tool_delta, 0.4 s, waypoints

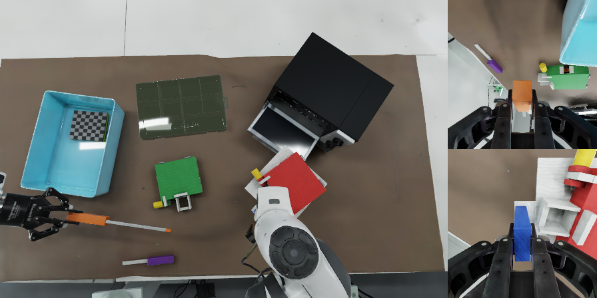R 118 705 -88, 4 100 2, 69 -4 72, 19. L -401 701 -89, 68 70 -21, 17 12 98, 25. Camera 877, 1 99 14, 100 -1 0

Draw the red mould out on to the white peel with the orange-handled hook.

R436503500501500510481 L559481479502501504475
